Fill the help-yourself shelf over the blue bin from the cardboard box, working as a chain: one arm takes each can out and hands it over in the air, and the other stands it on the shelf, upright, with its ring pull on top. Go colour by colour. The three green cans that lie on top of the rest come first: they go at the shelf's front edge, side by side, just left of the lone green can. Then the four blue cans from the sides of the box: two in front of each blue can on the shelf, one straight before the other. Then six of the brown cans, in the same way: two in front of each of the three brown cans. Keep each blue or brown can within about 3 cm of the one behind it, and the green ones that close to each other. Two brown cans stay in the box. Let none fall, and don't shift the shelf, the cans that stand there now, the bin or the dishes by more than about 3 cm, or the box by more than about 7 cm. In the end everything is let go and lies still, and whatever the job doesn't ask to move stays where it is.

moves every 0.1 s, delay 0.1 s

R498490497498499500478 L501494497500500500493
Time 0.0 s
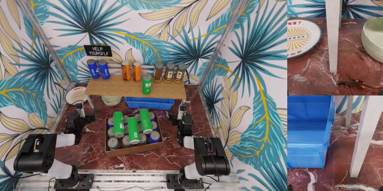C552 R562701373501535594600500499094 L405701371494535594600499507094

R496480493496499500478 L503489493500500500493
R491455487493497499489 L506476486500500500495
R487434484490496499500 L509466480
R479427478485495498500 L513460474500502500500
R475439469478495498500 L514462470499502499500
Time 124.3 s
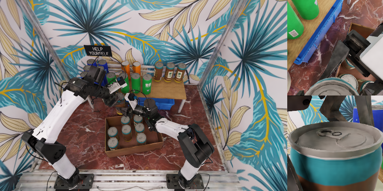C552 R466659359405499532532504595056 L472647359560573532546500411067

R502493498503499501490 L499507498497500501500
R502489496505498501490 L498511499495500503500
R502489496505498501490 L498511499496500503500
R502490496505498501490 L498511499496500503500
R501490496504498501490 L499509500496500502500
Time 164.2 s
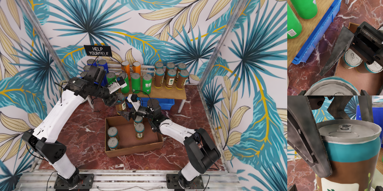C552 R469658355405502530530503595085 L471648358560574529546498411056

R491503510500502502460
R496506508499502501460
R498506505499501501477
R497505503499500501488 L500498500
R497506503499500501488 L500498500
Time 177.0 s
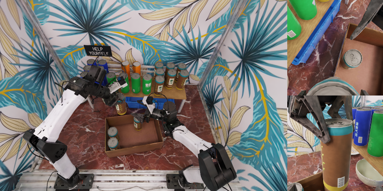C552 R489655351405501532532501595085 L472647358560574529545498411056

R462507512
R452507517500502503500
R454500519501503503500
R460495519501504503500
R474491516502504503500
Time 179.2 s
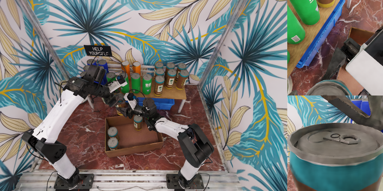C552 R466661359406503533534505594056 L472645359561572532545501411075

R501488497505499502490 L498507497496500502500
R501488497505499502490 L499506498497500502500
R501489497504499502490 L491501495
R501490497504499502490 L483497492
R501491497503499502490 L472490486
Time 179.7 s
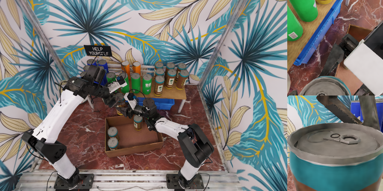C552 R466660359406502533533505594056 L471646358561574530545499411075

R501493498 L463482481
R513492501502502501490 L467481479501500499500
R525492505501506500490 L475484479501500499500
R548491512500512499490 L499502485500493500508
R568494519498518498490 L518520493499485500508
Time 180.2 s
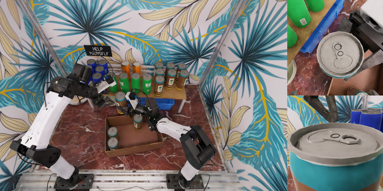C552 R469655359406498535535501594056 L460640353560573533549500413076

R580498525496522497490 L533536502498474501500
R583503525494524497490 L541538514501465500500
R581508525492523496490 L541535524504457499500
R581513526490524496490 L539532529506453498500
R581515528489524497490 L537530531507450498500
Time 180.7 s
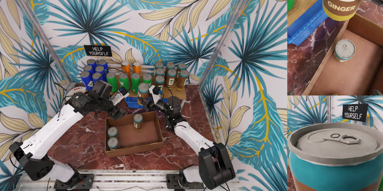C552 R505643368422492562562496578056 L477657347545578543571498430082

R581516527488523497490 L538535532507450498500
R580518529488524498490 L534544529505451499500
R580517532488524499490 L530544526506452499500
R566519541489524500490 L519535523507459498500
R555517550492524500490 L509529520509465497500
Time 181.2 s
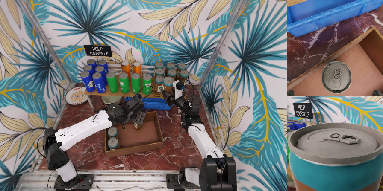C552 R538642379446496584584498554056 L495676352518579558595501470082

R531524551493518500490 L498525516508473497500
R514534546493513500490 L495524514508479498500
R505535536494508500490 L494519510506486500500
R501527531497506500490 L494517507504491502500
R501513522500504500490 L495512505504494503500
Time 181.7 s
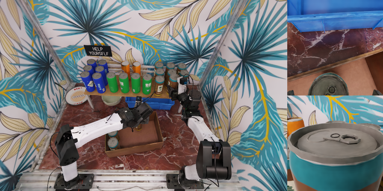C552 R544652393458504591591501542056 L496681355509576564599497490082

R503503515502503500490 L494510504503495504500
R503498510502503500490 L494511504503496505500
R503498509502503500490 L494511503503496505500
R503500509 L494511503502497505500
R503502509 L496508502501498504500
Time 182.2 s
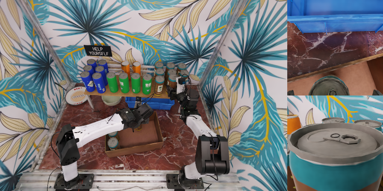C552 R544652395459502591591500541056 L495683355506575566600498493082

R502503508 L498502502
R501505505
R500505503 L499498500
R500502501
hold
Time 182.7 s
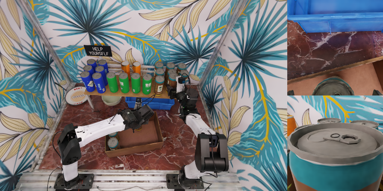C552 R544653397461502592592500539056 L494684356503574567600501495082

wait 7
L502504501501500498500
L504509502502500496500
L504514502502500497500
L504515502501500497500
L504512502501500497500
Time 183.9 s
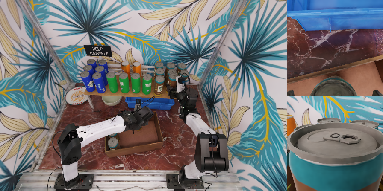C552 R544653397461502592592500539056 L494688356503574567600501495082

L503514501
L500516500500500499500
L499516499499501500500
R500509499 L501510500
R500518499 L502507500
